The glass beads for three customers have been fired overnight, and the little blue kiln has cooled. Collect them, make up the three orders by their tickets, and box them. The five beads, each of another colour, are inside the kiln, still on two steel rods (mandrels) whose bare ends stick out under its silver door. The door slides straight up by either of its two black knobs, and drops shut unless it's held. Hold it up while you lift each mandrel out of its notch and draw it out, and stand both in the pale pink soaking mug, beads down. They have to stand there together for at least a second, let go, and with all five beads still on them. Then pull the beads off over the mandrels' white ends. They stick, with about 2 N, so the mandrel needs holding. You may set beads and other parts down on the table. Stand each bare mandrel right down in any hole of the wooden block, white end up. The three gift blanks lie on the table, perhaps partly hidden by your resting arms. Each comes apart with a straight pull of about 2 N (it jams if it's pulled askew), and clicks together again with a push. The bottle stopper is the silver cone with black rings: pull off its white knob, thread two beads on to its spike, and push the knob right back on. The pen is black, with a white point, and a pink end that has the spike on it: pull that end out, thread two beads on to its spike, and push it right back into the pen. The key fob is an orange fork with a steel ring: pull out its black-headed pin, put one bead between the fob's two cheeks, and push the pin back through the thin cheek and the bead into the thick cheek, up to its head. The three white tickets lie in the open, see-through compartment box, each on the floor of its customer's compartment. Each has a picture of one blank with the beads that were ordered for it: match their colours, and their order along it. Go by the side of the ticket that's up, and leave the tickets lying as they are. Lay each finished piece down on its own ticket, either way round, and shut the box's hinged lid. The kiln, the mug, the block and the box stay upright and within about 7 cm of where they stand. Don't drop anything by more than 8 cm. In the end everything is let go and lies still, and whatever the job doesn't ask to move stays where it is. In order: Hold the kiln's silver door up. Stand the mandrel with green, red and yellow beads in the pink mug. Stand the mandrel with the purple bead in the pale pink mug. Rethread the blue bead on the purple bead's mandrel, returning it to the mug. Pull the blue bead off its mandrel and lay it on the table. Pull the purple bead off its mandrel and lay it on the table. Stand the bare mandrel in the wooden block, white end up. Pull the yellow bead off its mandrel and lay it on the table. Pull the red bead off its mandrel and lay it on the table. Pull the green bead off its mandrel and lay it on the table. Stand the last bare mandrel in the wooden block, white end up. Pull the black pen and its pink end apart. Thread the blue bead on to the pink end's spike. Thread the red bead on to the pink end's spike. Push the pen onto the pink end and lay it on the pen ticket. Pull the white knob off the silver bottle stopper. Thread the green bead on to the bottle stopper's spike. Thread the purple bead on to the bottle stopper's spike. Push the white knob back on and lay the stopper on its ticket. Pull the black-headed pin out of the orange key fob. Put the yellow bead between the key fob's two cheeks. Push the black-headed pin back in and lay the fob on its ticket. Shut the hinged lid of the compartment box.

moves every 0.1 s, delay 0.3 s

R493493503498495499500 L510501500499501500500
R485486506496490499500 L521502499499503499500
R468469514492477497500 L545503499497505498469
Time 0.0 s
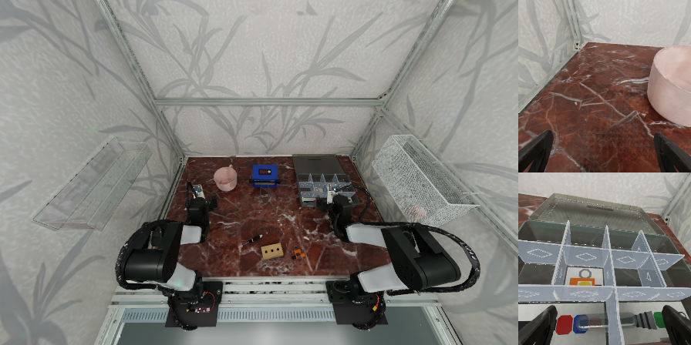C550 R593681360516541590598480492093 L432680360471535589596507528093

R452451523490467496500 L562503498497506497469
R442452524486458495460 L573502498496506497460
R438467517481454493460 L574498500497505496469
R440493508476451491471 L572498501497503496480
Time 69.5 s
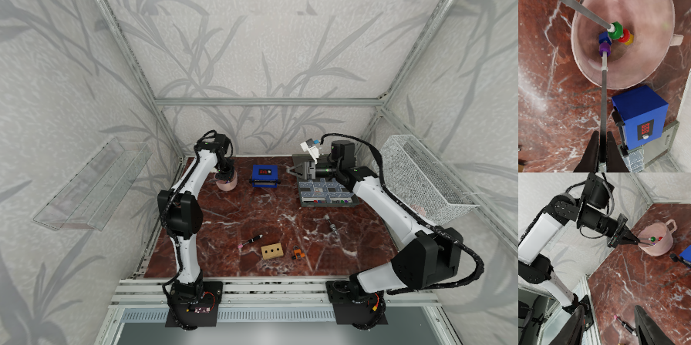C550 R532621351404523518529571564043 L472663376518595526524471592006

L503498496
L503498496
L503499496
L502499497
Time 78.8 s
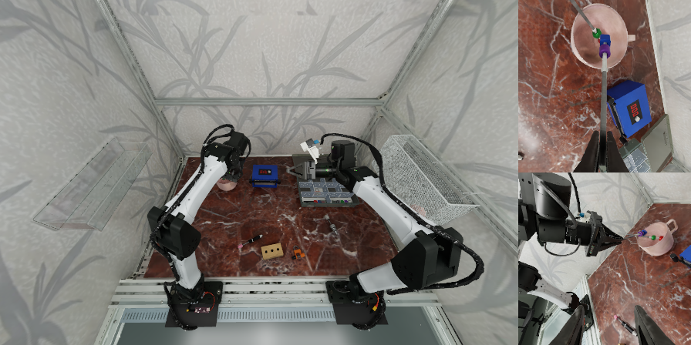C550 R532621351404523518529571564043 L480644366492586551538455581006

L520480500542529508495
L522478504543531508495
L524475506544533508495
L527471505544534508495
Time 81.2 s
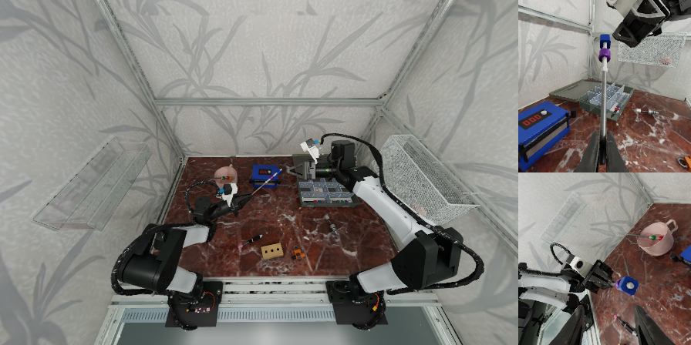C550 R532621351404523518529571564043 L499648341591492540540494409006

L500496500504500500495
hold
hold
hold
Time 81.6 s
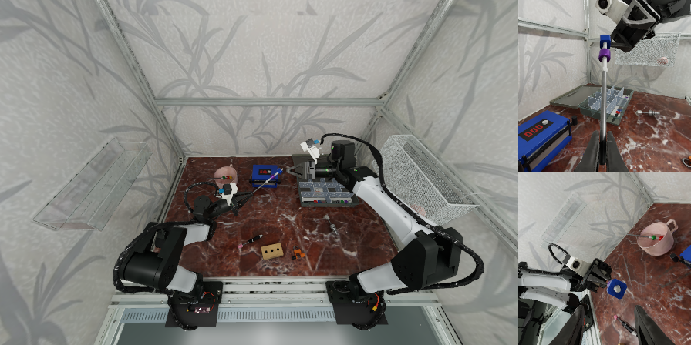C550 R532621351404523518529571564043 L499645341592489538539501408006

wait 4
R494503501499500501500
R488505501
R485507502499501501500
R484511502
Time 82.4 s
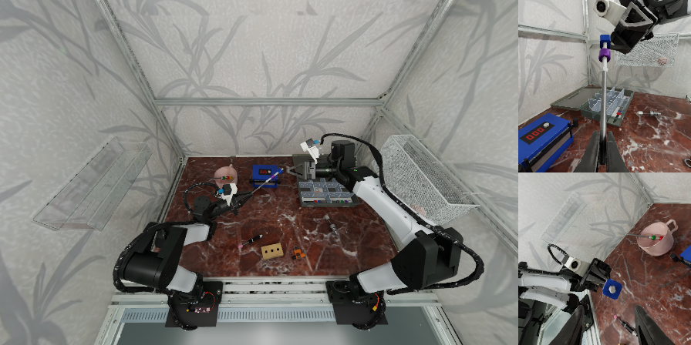C550 R532621351404522518529571564043 L499645341592489538539502408006

R486514503498502500500
R489514504498502500500
R490514504498502500500
R490513503
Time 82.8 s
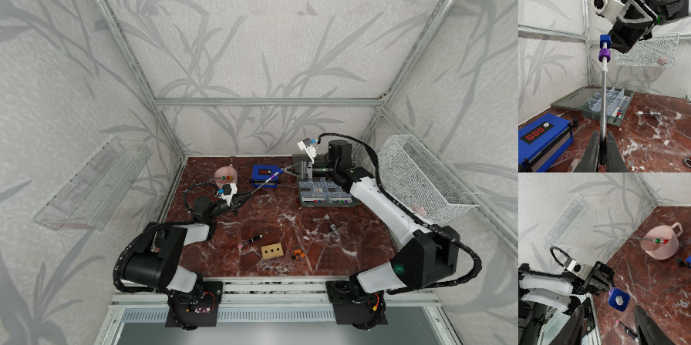C550 R528621351404520518527571565043 L499645341592489538539502408006

R489513503
R492512502
R495511502
R498511502498502499500
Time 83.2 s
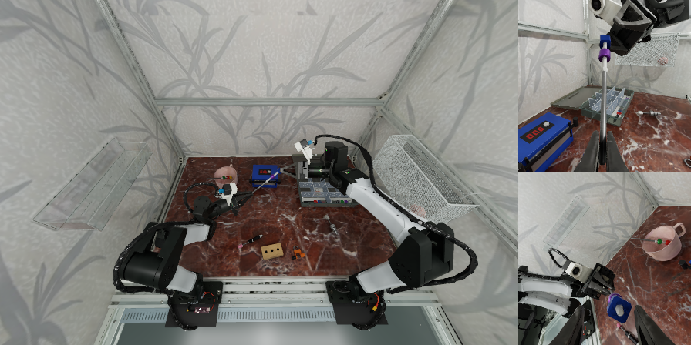C550 R526622351403519518526571565043 L499645341592489539539501408006

R498511501498502499500
R498511501498502499500
R498511501498502498500
R498508500
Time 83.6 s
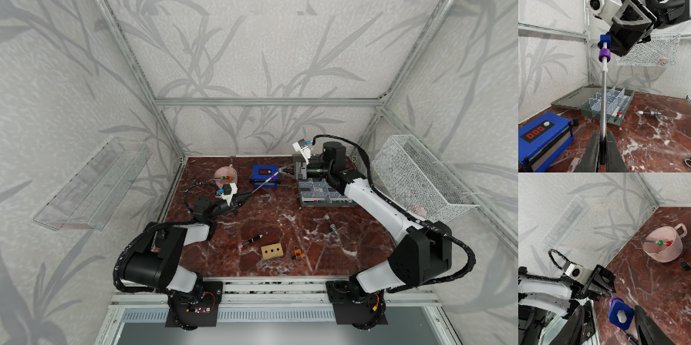C550 R525622352403519518526572565043 L499645341592489539539501408006

R499504500
R500503500
R500502500
hold
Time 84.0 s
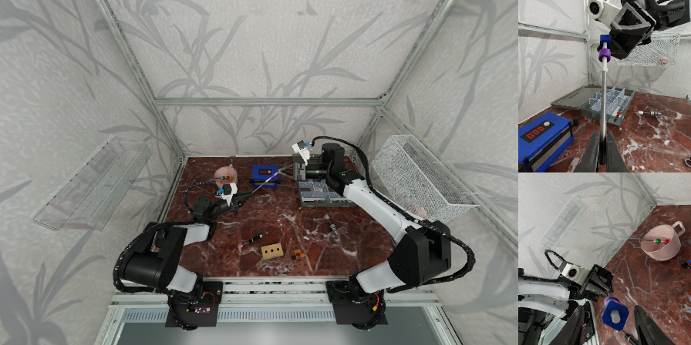C550 R524624352404520519528572563043 L499645341591489539539501408006

hold
R500502499
R501502500
R501503500
R501502500
R501502500500499500460
R501502500500499500460
R501501500500499500477
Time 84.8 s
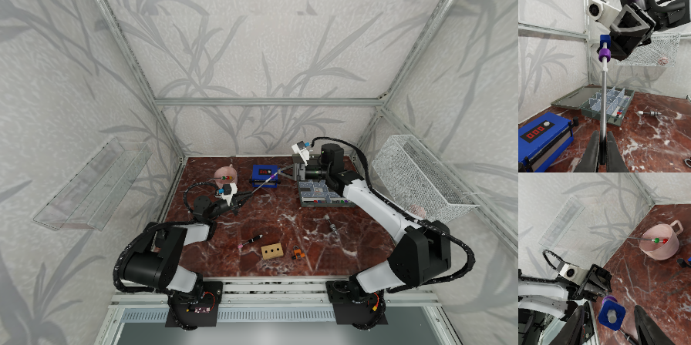C550 R524625352404521520529572563033 L499645341591489539539501408006

R501500500500499501480
R501500499500499501480
R501500499500499501480
R509493503
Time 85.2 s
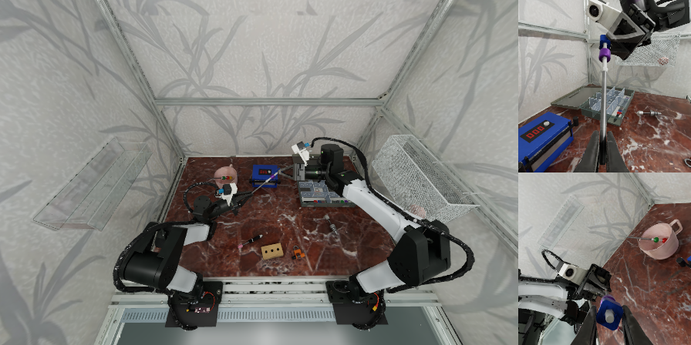C550 R524625352404521520529572563021 L499645341592489539539501408006

R518486507
R527479511
R532473515 L498499501
R530475515503504499490 L497500501
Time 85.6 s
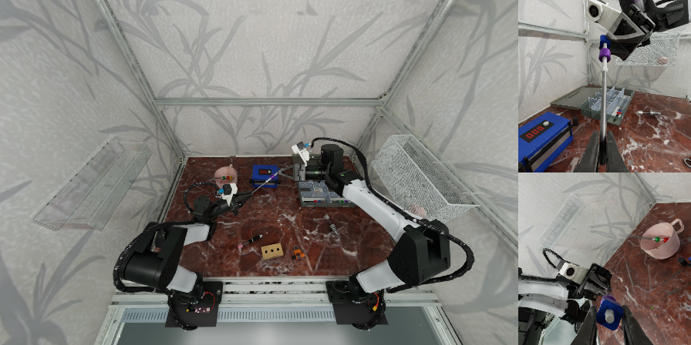C550 R525625352403520516526574562021 L499645341592489538538500408006

R527477513503505500490 L495503500
R523488512505506499490 L494506499
R521497513506506498490 L493506499
R519521511508506494490 L492506500
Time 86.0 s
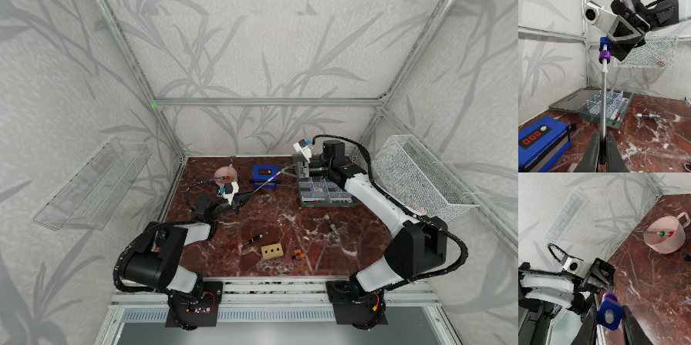C550 R527624352403522511524575562021 L501644341592488537538501407005

R517545509509505489490 L492506500
R514569506510504483490 L492505500
R509584503511504478490 L491498502503497499495
R503595500513503471490 L490488505507495498495
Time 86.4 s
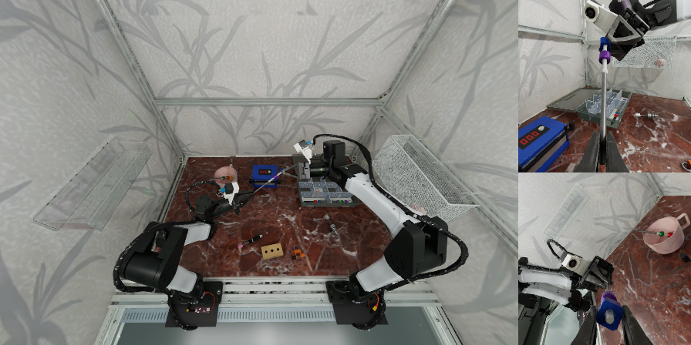C550 R528627351403522511523570567021 L501646340593491536536498407006

R499609498514503465490 L491480507510495497495
R495622495516504457490 L494472507512494496495
R491638489516504450490 L498468507513495495495
R486649479515504443478 L502462506515497494495
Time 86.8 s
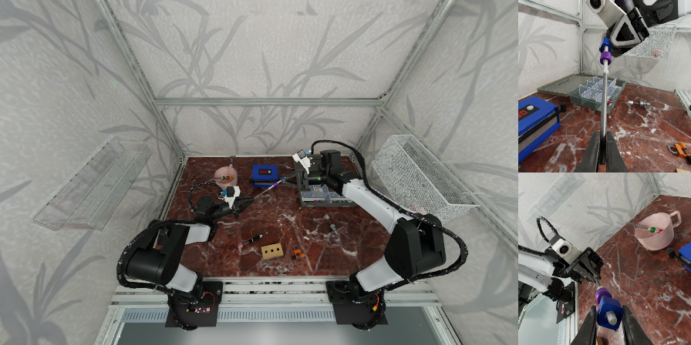C550 R528638350404527511525555580022 L499654339594498535535491407006

R482654466511501440477 L506455506518498494495
R481637453505496449477 L510454501519501494495
R483636446501494451475 L517445498524503494495
R483614439491489466478 L519446496524505494495
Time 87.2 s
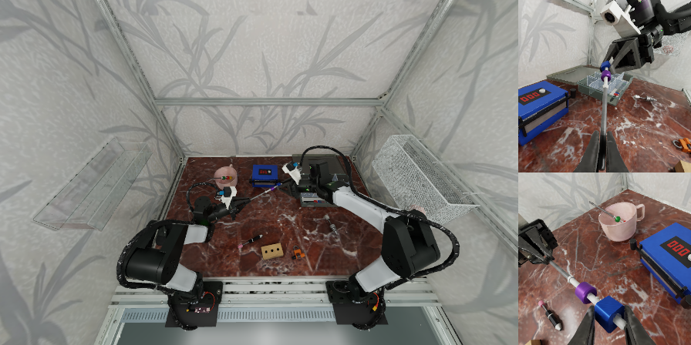C550 R525659356419547534547520586025 L494660342590504543543482411006

R486571451494486480478 L516453496522505495495
R492544466497487489477 L512456499520503496495
R496536473497489492484 L510463498517503497495
R503528482495495493486 L506476496512502498495
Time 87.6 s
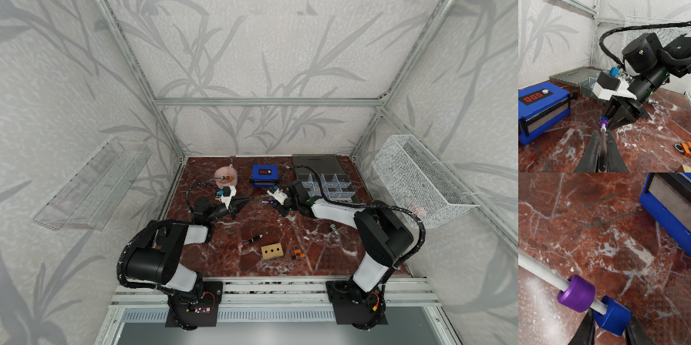C550 R521691348442573536554501584017 L496655342591498542542487410006

R509528483493497492487 L502485496509501499495
R500500500500500500500 L501493497505501500495
R500500500500500500500 L502514495495503502495
R499497502 L503523496490503503496
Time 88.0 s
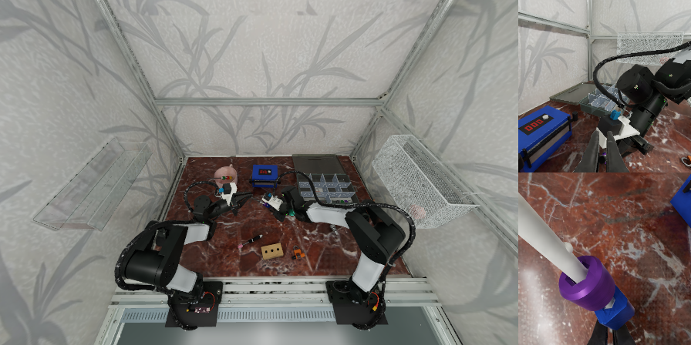C550 R519697344441575531546498589000 L498641342590484541542506409005

R499498502 L503525497488503503496
R499497502 L503525497488503503496
R499497502 L503524498488503503496
R499497502 L502523498489502503496
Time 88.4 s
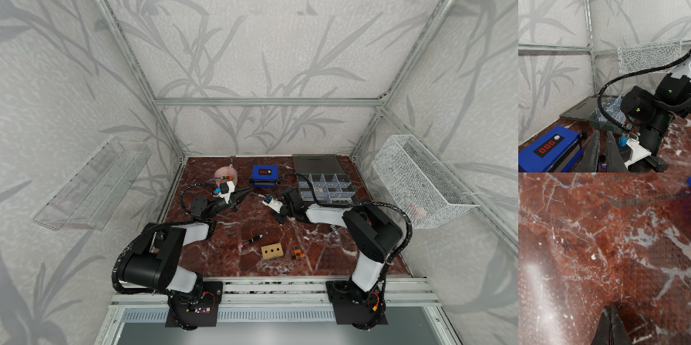C550 R519697343441575531545498589000 L497639342590483540542509410005

R499497503 L502520499490502502496
R499497503 L501514500493501501496
R499497503 L500506502496500500496
R499497503 L499501502
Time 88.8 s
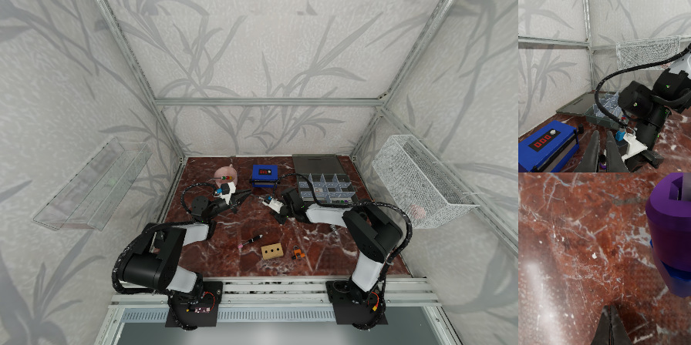C550 R519697343441575530545498589000 L498644341591487539539504408005

R499497503 L499499502
R499497502 L499498502
R499497502 L499498501
R499498502 L499498501
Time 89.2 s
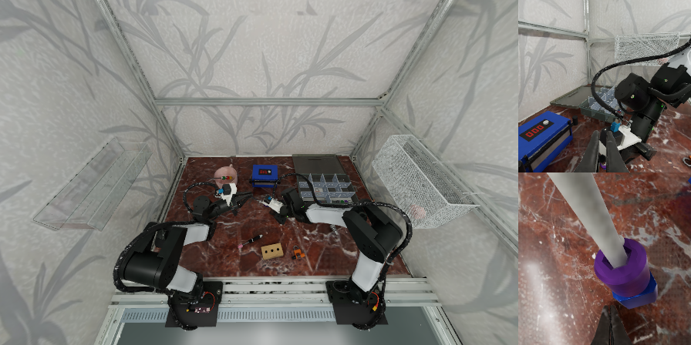C550 R519697343441575531545499589000 L498646341592490539539500408005

R507497498 L499497501
R515497494 L499498501
R523497489 L499498501
R527494486 L499498501
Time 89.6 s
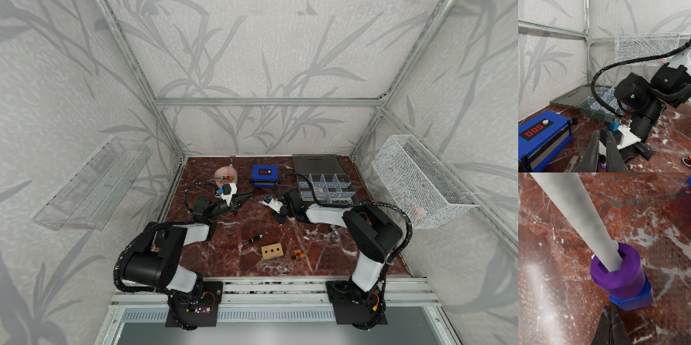C550 R519697343441575531545499589000 L498646341592490539539499408005

R525487488502499501514 L500498501
R521483488502497501512 L500498501
R518476488500497502538
R518473487498497502529
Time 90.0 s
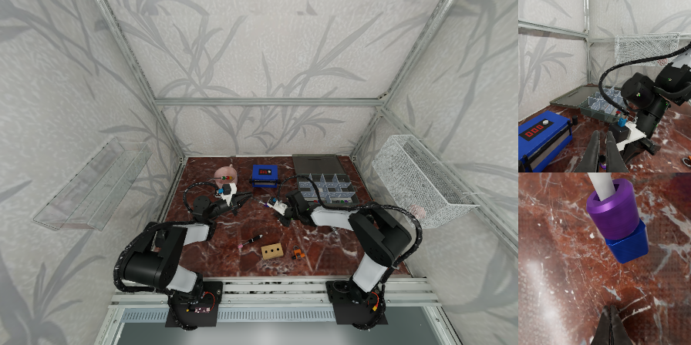C550 R527696340443575533548499588007 L498646341592489539539500408005

R515468493489499507519 L495494502499497498496
R511464498482501511500 L490490503497496496496
R505457507474503517500 L478480504492491490496
R499450511469504522500 L468470505489487485496
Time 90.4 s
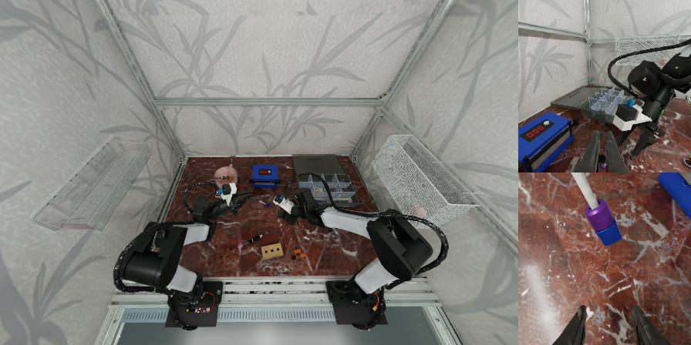C550 R531687340440572534549499587041 L498645341591489539539500408005

R496451509465504525500 L463464505487484479496
R496458505461504526500 L464463506487482476496
R496460501458504526500 L468471507486482474496
R495456502458505527500 L469475508486481473496
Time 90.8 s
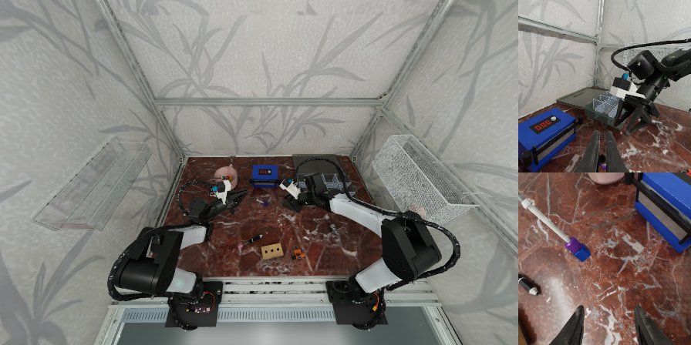C550 R533670350429565527553524581043 L491640343585484550548486413005

R494451505459505528500 L470478509487481471496
R494449507459505528500 L472479508488480470496
R495448509459505529500 L475481507489481470496
R496447511459505529500 L476481506491481470496
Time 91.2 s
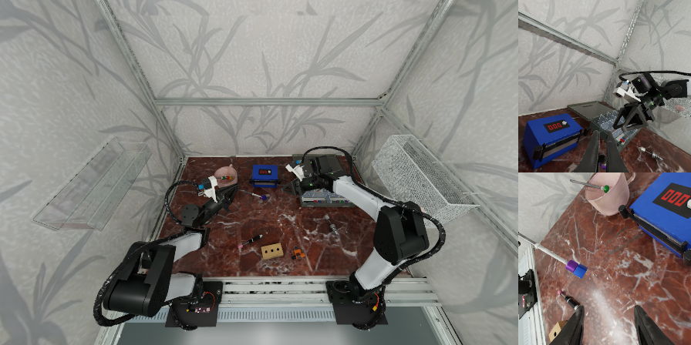C550 R532656357415551515548561563043 L482633345569474568557461427005

R497446513460505529500 L475484506491480469496
R497443518462506529500 L475488506491480469496
R495446518467505527500 L475490504491480468496
R492449517472504525500 L474491504491480468496
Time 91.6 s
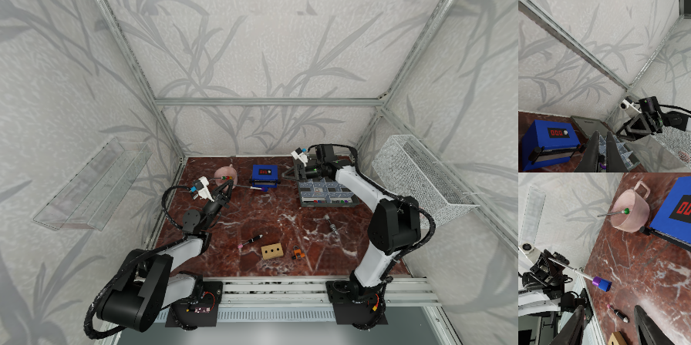C550 R532640364405528509530592527043 L477629348545466583553436445005

R486467509479501518500 L474492503491480468496
R481480503486500511500 L474493503491481468496
R475492498492499506500 L476492503492481468496
R471501496495498503500 L477490504493482468496
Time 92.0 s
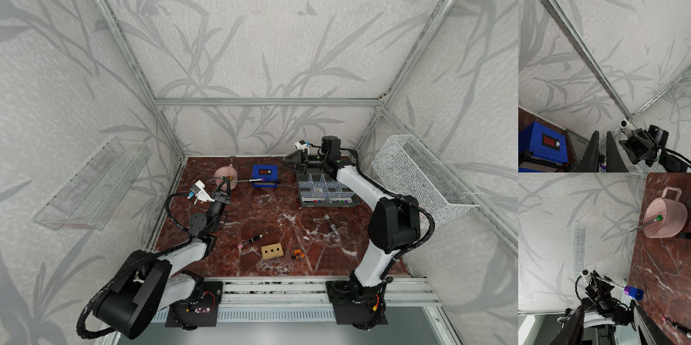C550 R530626370401509512509600502043 L473629349519466592540417461005

R471506498497500501500 L481489503496486473496
R473509501 L484490502497489479496
R483508503 L489492500498493487496
R491506504 L495492500500496492496
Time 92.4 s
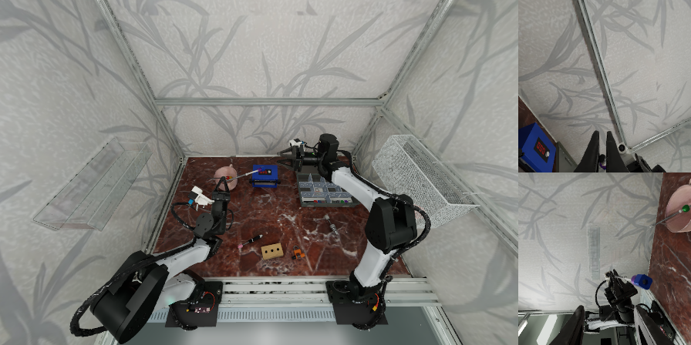C550 R522623368401505509505600498043 L468628350496471596523407472005

R498504505 L499491499501499496496
R500504505 L501490500
R500504504 L503490500
R500504504 L503489500
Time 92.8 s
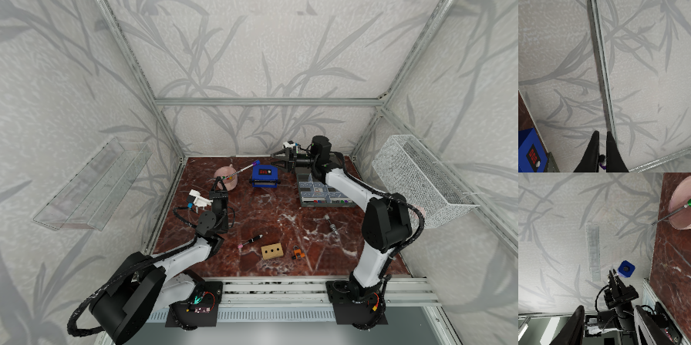C550 R517624368401505509505600496043 L465629350486474596516404477005

R500504503 L503490500
R500503501 L503493500
L503497500
L503500500
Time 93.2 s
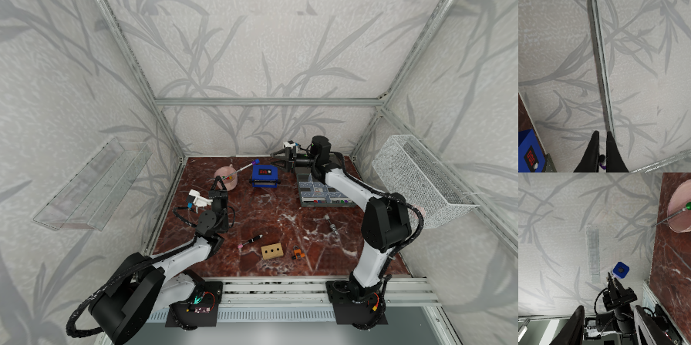C550 R517625369401506511505600495043 L465627350486473595514404475005

L503500500
L502499500
hold
hold
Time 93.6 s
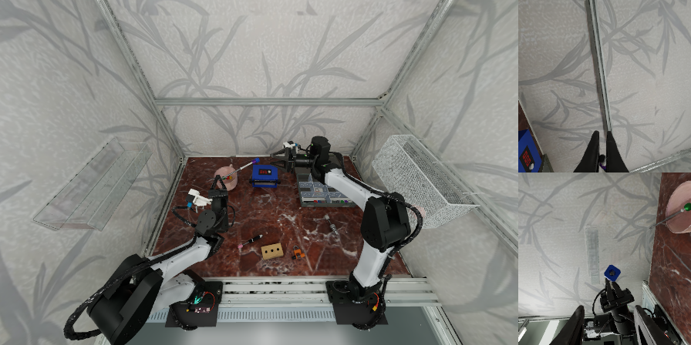C550 R517625369401505511505600496043 L465626350486474595514404475005

hold
hold
hold
hold
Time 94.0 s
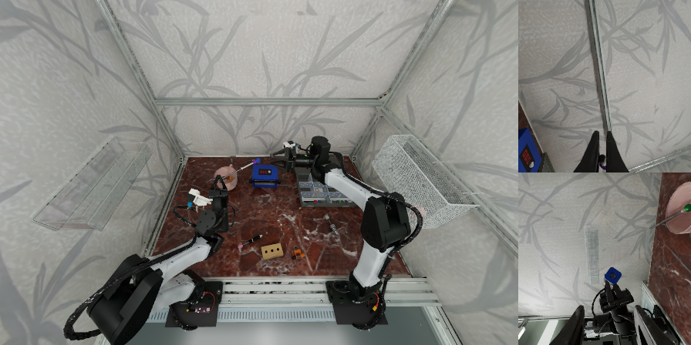C550 R517625369401505511505600497043 L466626350487473596514404475005

R498500501495499498500 L500499500505499503496
R496500503491499495500 L500498499511499507496
R494500504487499492500 L500498499506500515496
R492500505485500491500 L500499497500501522496
R490505502483500491500 L496497494493501527496
R488511501482500491500 L498503496486503531496
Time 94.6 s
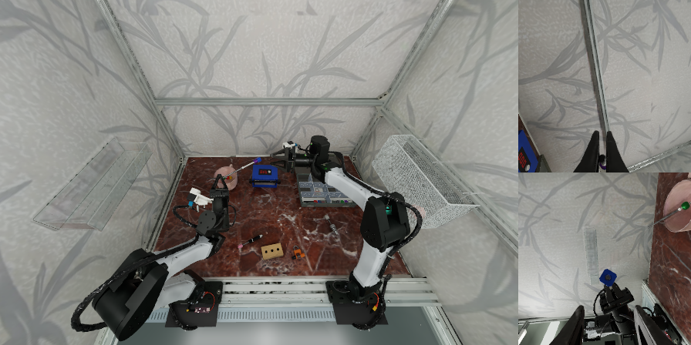C550 R517624370401509510508599492043 L468626351490469594518406471005

R486513500484499492500 L502514501485502525496
R485512499486500493500 L505522507486501519496
R482510497490500495500 L507525510488501512496
R480507496493500497500 L503521508491500508496
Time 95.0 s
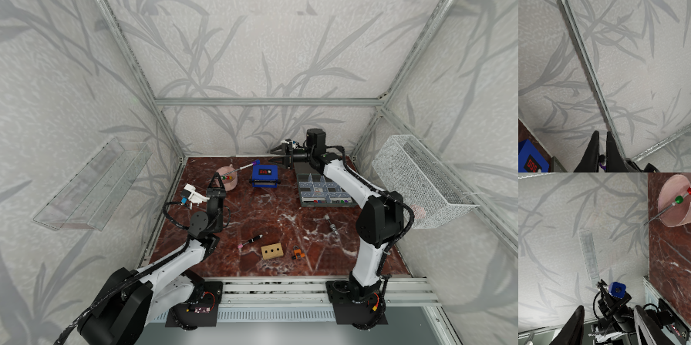C550 R514624371402517509515597481043 L465619347498468595536412471005

R478505496496500498500 L500512506495499505496
R477503498496500499500 L498507504498498504496
R484499500 L498504503499498502496
R491496502 L498501502
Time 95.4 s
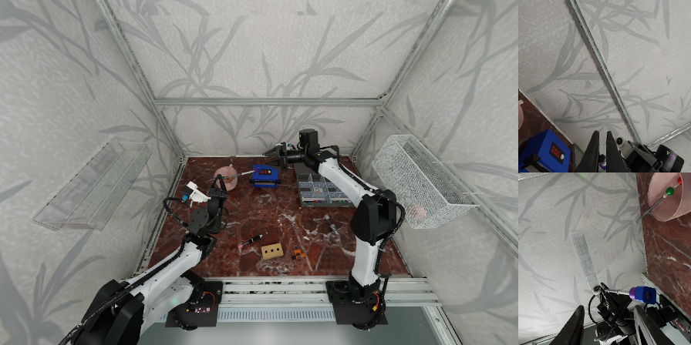C550 R508627370402521507519595475043 L467624349503477597543413478005

R496494503 L498498500
R498493503 L498498500
R498493503 L498498500
R497493503 L498498500
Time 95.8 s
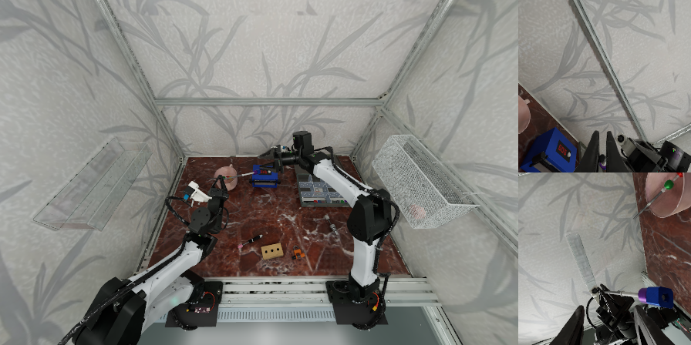C550 R505629369403522506520594472043 L467626349502478598546413480005

R498495502 L498498500
R498498501
hold
hold
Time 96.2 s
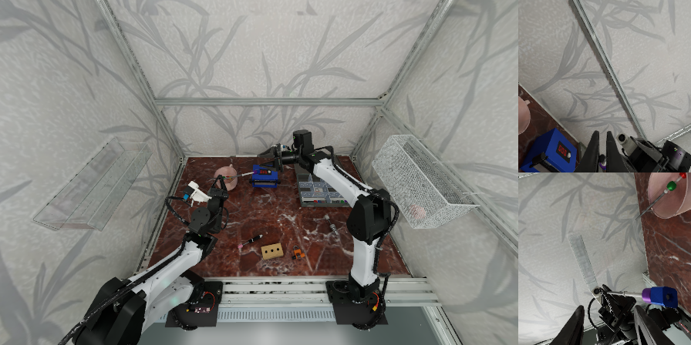C550 R505627370403522507519594473043 L467626349502478598546414480005

hold
hold
hold
hold
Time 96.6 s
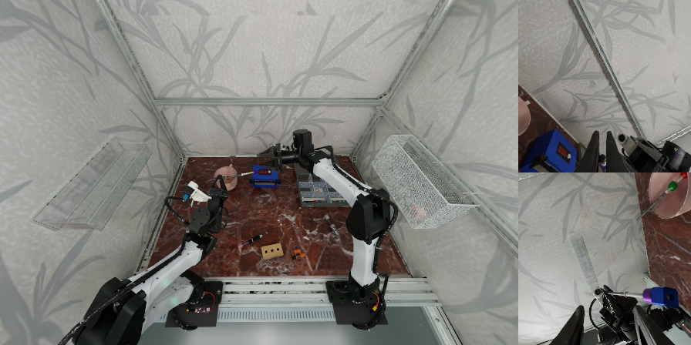C550 R504627370403522507519594472043 L467625349502478598546413480005

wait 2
R511496502
R522491504
R528488504
R531487503498499499500
R525488497496498499500 L501493498503500496496
R517489491493497500500 L501486497506499492496
R512494488491497500500 L502481496508499489496
R510495488489497499500 L503478495509499487496
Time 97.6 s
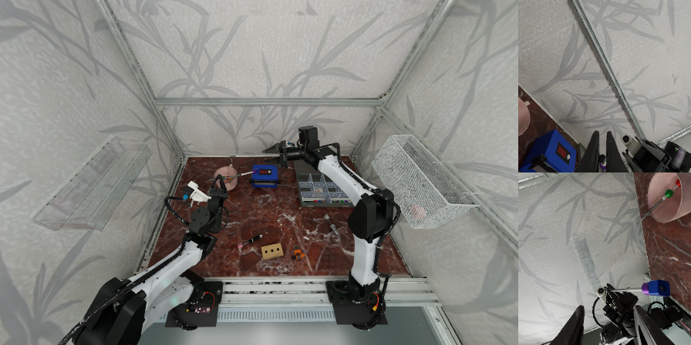C550 R513622373403522509519594471043 L466625349500477597545413479005

R510491488490497500500 L504476494509500486496
R510489489490497500500 L503476494510499485496
R509496491489498500500 L502484496507500489496
R508499492489498500500 L502492497504500494496
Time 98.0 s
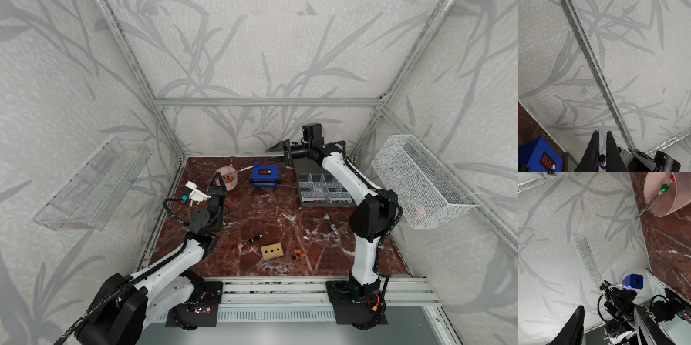C550 R514620371403523507520592466043 L466619349496470595536411473005

R503503493490498500500 L501499498501500497496
R500504493492498500500 L503501498
R497504494494499500500 L505502499
R495503495495499500500 L506503500
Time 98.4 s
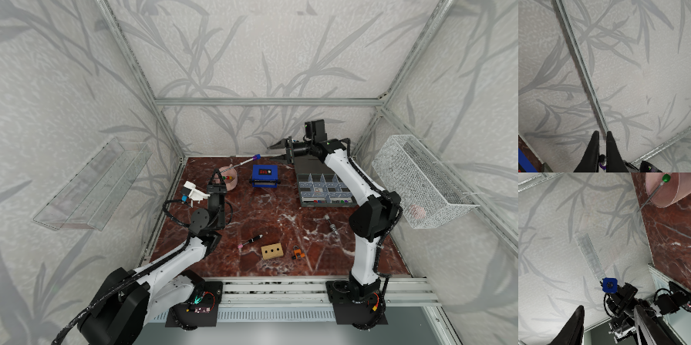C550 R515618370403524505520590461043 L466614348491464593529410467005

R493504494496499500500 L505503500
R490504494497499500500 L503503501
R489505495 L502502500
R489506497 L501502501
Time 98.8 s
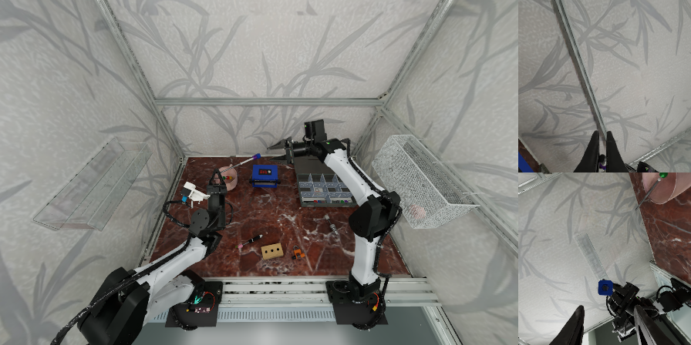C550 R513618369403524503521588458043 L467614348492464593528410467005

R489507497
R490508498
R492509498
R492510499
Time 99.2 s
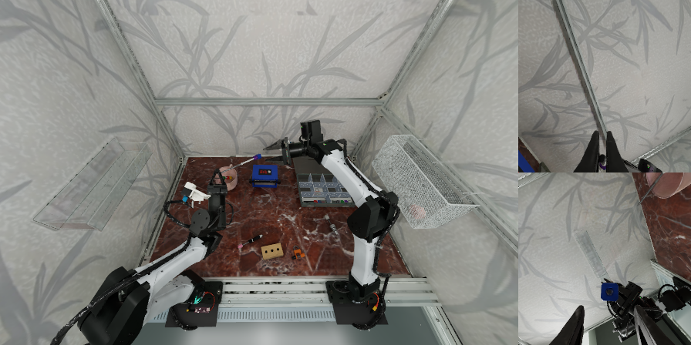C550 R510618368403524503520589458043 L467614348492464593528410467005

R493511499
R492510499
R494510499
R497509500
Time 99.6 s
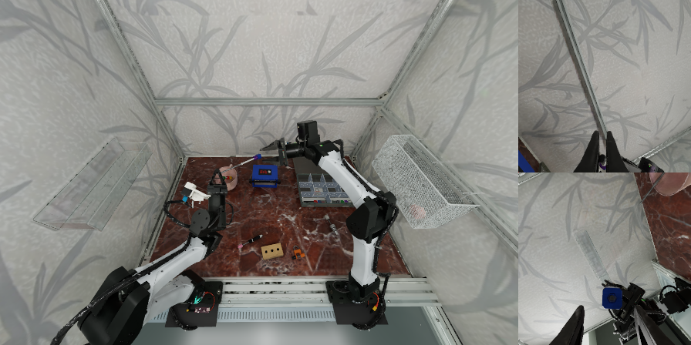C550 R507618367403524503520589458043 L467614348492464593528410467005

R499510501
R501510501
R501510501
R501511501
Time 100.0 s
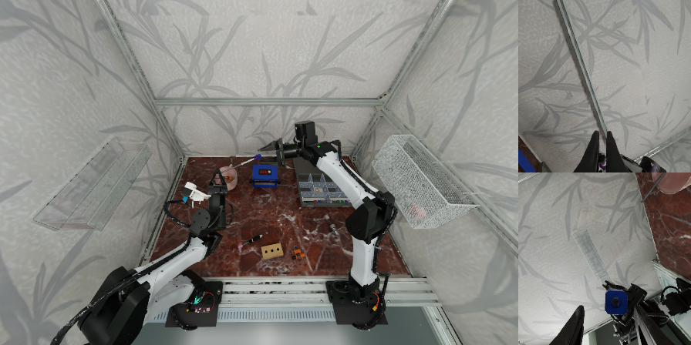C550 R505618367403524503520589458043 L467615348492464593528410468005

R501509500
R501505501
hold
hold
